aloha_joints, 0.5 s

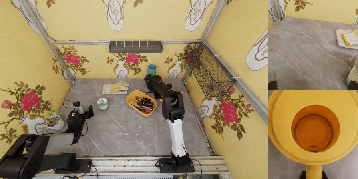R joints 14 135 118 -75 35 94, 458 -283 88, 11 -56 -82, -98 -20 0, 14. L joints -6 79 11 51 -14 -7, 347 311 109, 94 15 -30, 17 -98 4, 88. Camera -59 -60 800, 64 0 -77, -1 -100 -1
[-0.110, 1.385, 0.194, 0.886, -0.247, -0.122, 1.00, 0.253, 2.350, 2.054, -1.316, 0.609, 1.644, 0.16]

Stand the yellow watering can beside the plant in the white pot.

[-0.076, 1.193, 0.210, 0.647, -0.108, -0.076, 0.94, 0.250, 2.233, 2.130, -1.481, 0.607, 1.569, 0.00]
